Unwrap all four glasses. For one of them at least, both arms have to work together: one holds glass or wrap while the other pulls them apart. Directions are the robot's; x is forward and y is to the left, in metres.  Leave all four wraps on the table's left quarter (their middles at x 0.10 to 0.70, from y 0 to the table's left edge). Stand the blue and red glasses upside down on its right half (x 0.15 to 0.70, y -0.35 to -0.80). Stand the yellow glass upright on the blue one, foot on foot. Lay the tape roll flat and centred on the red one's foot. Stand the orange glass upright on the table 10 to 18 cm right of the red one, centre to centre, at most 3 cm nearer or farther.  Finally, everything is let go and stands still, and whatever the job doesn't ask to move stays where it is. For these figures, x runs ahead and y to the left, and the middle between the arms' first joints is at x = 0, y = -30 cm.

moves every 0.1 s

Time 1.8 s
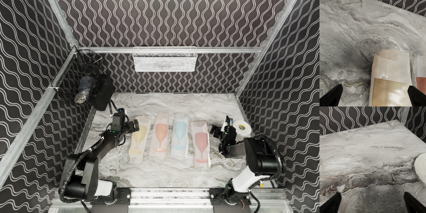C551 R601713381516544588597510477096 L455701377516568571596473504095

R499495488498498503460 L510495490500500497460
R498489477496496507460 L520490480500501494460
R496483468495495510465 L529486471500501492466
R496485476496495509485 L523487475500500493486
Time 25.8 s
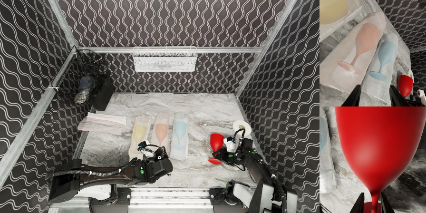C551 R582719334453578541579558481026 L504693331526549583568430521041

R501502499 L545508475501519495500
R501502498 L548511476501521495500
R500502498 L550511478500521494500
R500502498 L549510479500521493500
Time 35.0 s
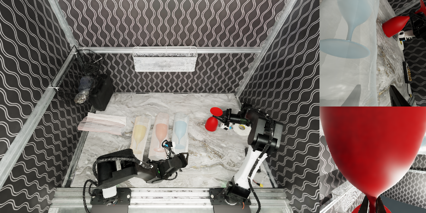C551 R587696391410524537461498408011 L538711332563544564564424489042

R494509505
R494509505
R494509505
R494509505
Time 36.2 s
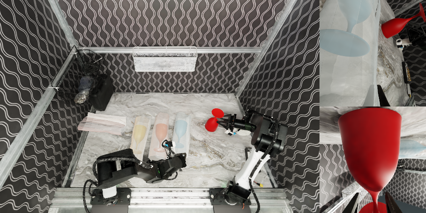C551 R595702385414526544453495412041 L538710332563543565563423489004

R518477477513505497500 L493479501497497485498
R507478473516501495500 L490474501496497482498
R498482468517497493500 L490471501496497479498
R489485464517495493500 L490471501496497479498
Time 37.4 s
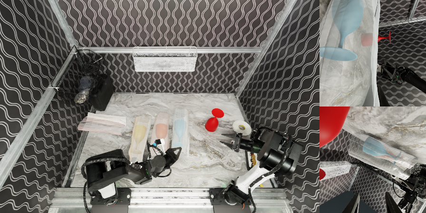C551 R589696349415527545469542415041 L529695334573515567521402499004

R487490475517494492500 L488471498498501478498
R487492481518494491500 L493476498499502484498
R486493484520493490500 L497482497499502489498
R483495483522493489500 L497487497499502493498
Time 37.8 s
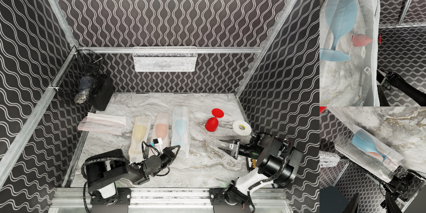C551 R583696340414529542481558421041 L528690335574507567509400500004

R483496484524492487500 L496491497499502495498
R482497486525492487500 L496493497499502496498
R482498487525491486500 L496494497499501496498
R482500492525491486500 L496494497499501496498
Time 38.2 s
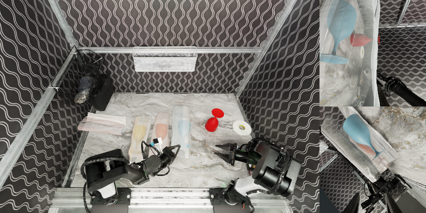C551 R577697333414532540497575434041 L528689335574506567508400500004

R483501497525492486500 L496495497499501497498
R483503508525492487500 L497495496499502497498
R484504517525493488500 L497495496499502497498
R485504527524493488500 L497495496499501497498
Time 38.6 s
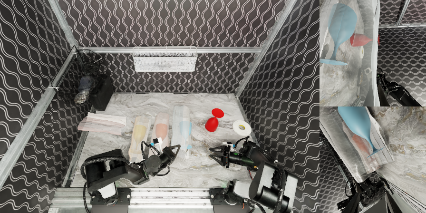C551 R569700331414536537516587453041 L528689335574505567507400500004

R486504533524494489500 L496496497499501497498
R488502536524495490500 L496495497499501497498
R491499535522496491500 L497496496499502497498
R493495533521497492500 L497496496499502497498
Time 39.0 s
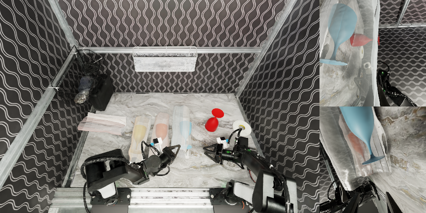C551 R564705336416540536530591470041 L528689335574505567507400500004

R496491527516499495500 L497496496499502497498
R496493523514499497500 L496496497499501497498
R495493519512499498500 L496496497499501497498
R494494518512497498500 L497496497
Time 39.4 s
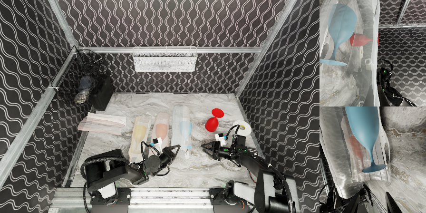C551 R562706340417541539536591480041 L528689335574505567506400500004

R493492517512497498500 L497496497
R494492517512497498500 L497496497
R493492516512497498500 L497497497
R494492515510497498500 L497497497
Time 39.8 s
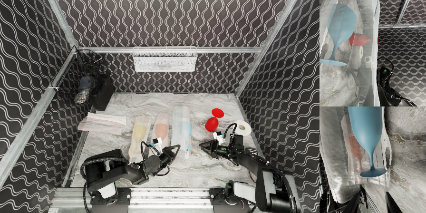C551 R561707342418542539540591487041 L528689335574505567506400500004

R496491513508498500500 L497497497
R497489511507499501500 L497497497
R498488510507499501500 L497497497
R498488509506499502500 L497498497
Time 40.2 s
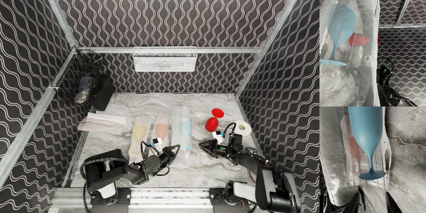C551 R560708343419543539542590488041 L528688335574505567506400501004

R497488508505499502500 L497498497
R497488508506499502500 L498498498
R497488508505499502500 L499498498
R497488507506498502500 L499498498
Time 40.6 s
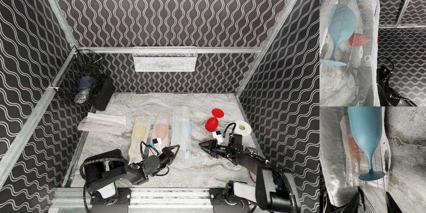C551 R560708343419543540542590488041 L527688335574505567506400501004

R497488507506498502500 L499498498
R497488507506498502500 L499498498
R497488507506498502500 L499498498
R497488507506498502500 L499498498
R497488507506498502500 L499498498
R497488507505498502500 L499498498
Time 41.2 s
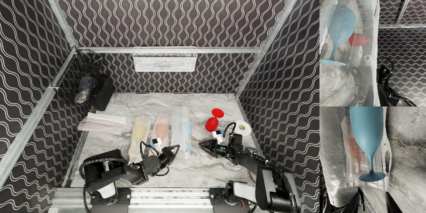C551 R560707344419542540542590490041 L527688335574504567505400501004

R497489505504498503500 L500499498
R498490504503499503500
R498491504502499503500
R498492503502499502500
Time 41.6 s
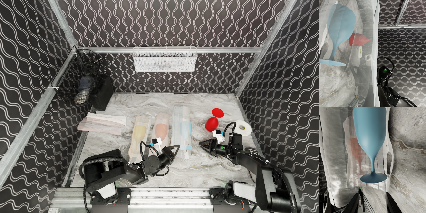C551 R560707345419541541542590492041 L527688335574504567505400501004

R498492503
R498493503
R498493503
R498493503
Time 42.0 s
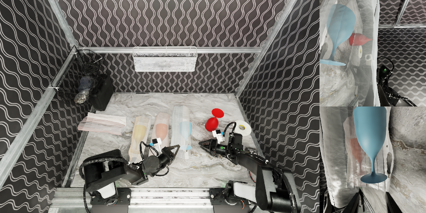C551 R560707345419541541542590492041 L527688334575504567505400501004

R498493503
R499493502
R499493502
R499493502
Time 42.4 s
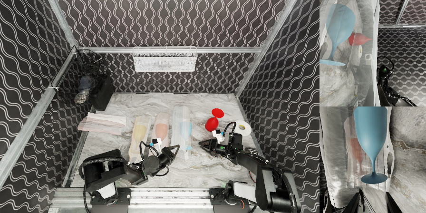C551 R560706345418541541542591492041 L527688334575504566504400501004

R491501513501498502486
R483508524501497502486
R483509527501497501492
R481509530504500500500
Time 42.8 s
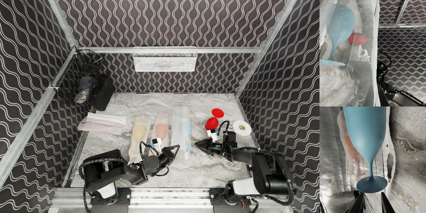C551 R554711348416541534540591490027 L527688334575504566504400501004

R481505531506501500500
R484504526506502500500
R486503521505503500500
R487501517505504499500
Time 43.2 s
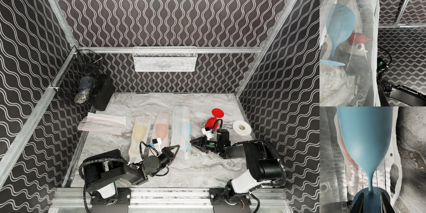C551 R548714352415540534540591493027 L527688334575504566504400501004

R486502513504503499500
R491503510502504499500
R494504509502504499500
R495504507501504499500
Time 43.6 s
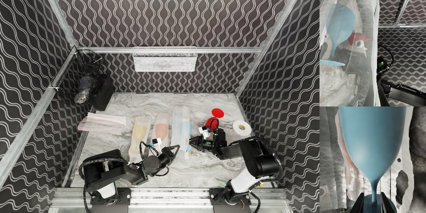C551 R544714354415539535540591495027 L527688334575504566504400501004

R494506505501503499500
R494507503500503499500
R495507503500503499500
R495507502500503499500
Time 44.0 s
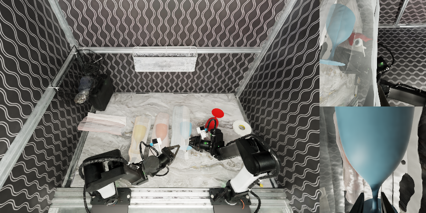C551 R541715354415539535540591496027 L527688334575504566504400501004

R497506502500503499500
R499506502500503499500
R501505502499503499500
R502505501
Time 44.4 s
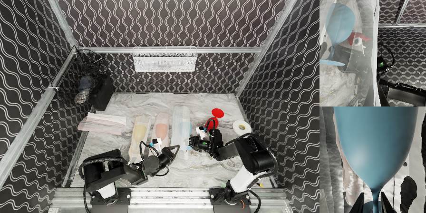C551 R540716354415539536540591496027 L527688334575504566504400501004

R502505501
R502505500
R502505500
R502505500
R502505500
R502505501
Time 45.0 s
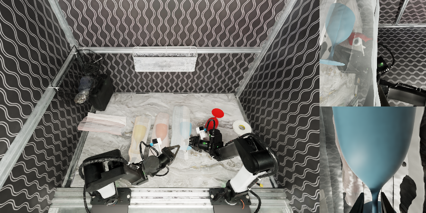C551 R540716354416539537541591495027 L527688334575504566504400501004

R502504501
R501503500
hold
hold
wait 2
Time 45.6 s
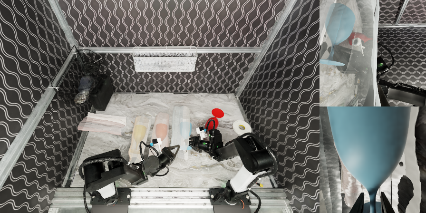C551 R540717354416540537541591495027 L527688334575504566504400501004

R501501500500500500472
R500501500500500500472
R500501500500500500490
R501501500500500500491
